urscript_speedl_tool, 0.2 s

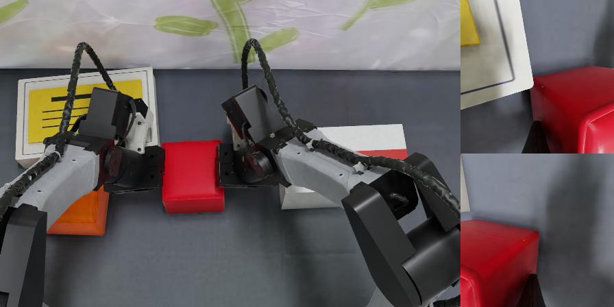R -4 922 348, -38 91 16, 92 37 11, 0. L -119 919 343, 39 90 20, 92 -39 -5, 0. Camera 954, 0 92 39, 100 0 0

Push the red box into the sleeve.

speedl(in_tool([0.020, -0.042, -0.123, 0.00, 0.00, 0.00]), a=5) # right
rq_move(255) # right
speedl(in_tool([0.021, 0.044, -0.123, 0.02, -0.01, 0.00]), a=5) # left
rq_move(255) # left
